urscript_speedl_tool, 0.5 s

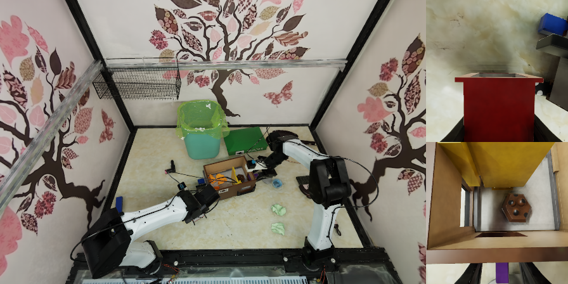R 195 812 472, -53 84 -13, -26 -1 96, 43. L -91 824 317, -9 92 37, 87 -11 48, 60. Camera 889, -1 76 64, 100 1 0

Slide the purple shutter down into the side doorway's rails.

speedl(in_tool([0.000, 0.000, 0.000, 0.00, 0.00, 0.00]), a=5) # right
rq_move(140) # right
speedl(in_tool([-0.003, 0.003, 0.013, -0.01, 0.00, -0.01]), a=5) # left
rq_move(203) # left
